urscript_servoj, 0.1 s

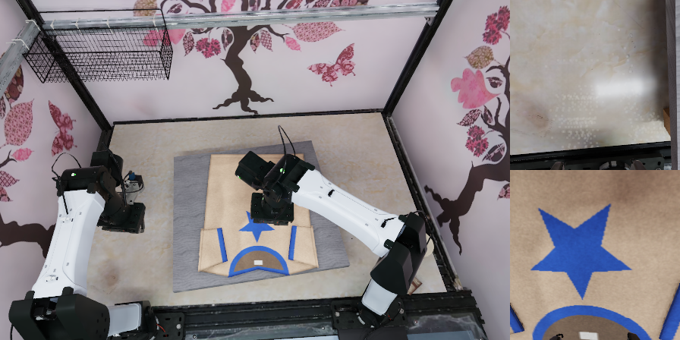R joints 50 100 97 -81 -3 55, 215 -38 196, 4 13 -99, -10 -99 -13, 39. L joints 3 79 77 -87 0 12, 221 312 190, 3 0 -100, -16 -99 0, 41. Camera -97 3 922, 54 -2 -84, -6 -100 -1
servoj([0.8725, 1.7464, 1.6998, -1.4079, -0.0568, 0.9618]) # right
rq_move(148) # right
servoj([0.0578, 1.3860, 1.3523, -1.5144, 0.0021, 0.2171]) # left
rq_move(142) # left

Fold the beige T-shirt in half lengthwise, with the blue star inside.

servoj([0.9243, 1.8549, 1.8261, -1.4106, -0.0063, 1.0237]) # right
rq_move(133) # right
rq_move(140) # left
